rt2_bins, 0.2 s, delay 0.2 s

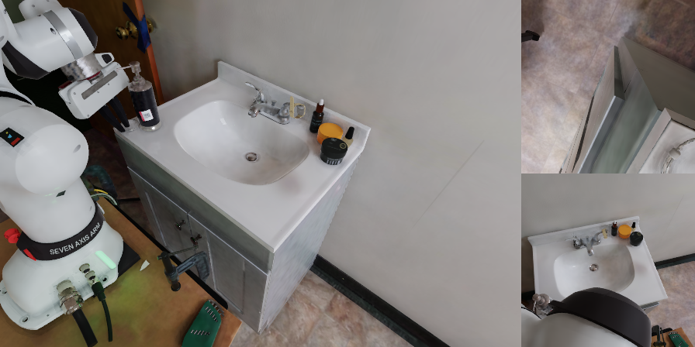R 272 263 21, 13 -31 -94, 92 39 0, 17. Camera -39 -440 534, 58 38 -72, 59 -80 6

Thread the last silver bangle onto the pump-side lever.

0 128 128 128 128 128 128 207
